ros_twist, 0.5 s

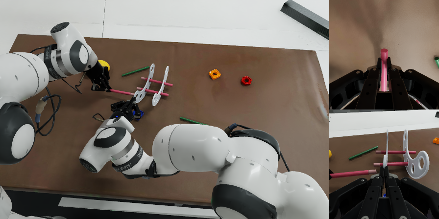R 512 146 94, 91 -26 -31, -27 -96 1, 4. L 592 275 45, -6 -29 -96, 98 -18 -1, 11. Camera 14 -5 929, 48 2 -87, 6 -100 1

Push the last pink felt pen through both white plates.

right_twist: {linear: {x: 0.000, y: 0.000, z: 0.000}, angular: {x: 0.00, y: 0.00, z: 0.00}}
right_gripper: {position: 0.000}
left_twist: {linear: {x: -0.002, y: -0.010, z: 0.000}, angular: {x: 0.00, y: 0.00, z: 0.00}}
left_gripper: {position: 0.000}
